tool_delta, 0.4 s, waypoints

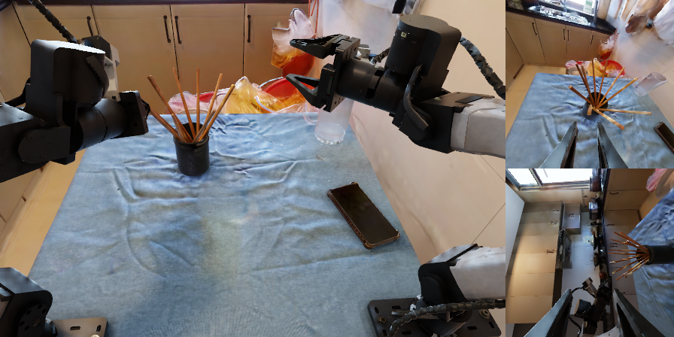R 81 232 511, -81 2 58, 1 100 -2, 56. L -187 319 484, 16 41 90, 97 -24 -6, 27. Camera 544, 3 68 73, 100 -4 0

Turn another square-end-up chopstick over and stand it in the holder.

R500500500500500500501 L480499551503492490501
